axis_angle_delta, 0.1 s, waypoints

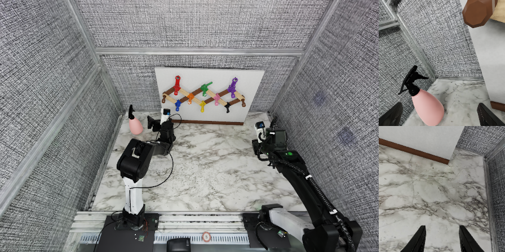R 325 -295 215, 75 -6 -66, 12 -97 23, 42. L 513 256 194, 85 53 0, 47 -76 -45, 92. Camera -124 59 886, 64 0 -77, 0 -100 0

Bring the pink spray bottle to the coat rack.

right position: -4.3 -1.9 -3.9; rotation: 0.38 0.92 0.09 13.4; gripper: 4.2
left position: 0.5 3.5 -4.1; rotation: -0.55 -0.40 0.73 12.9
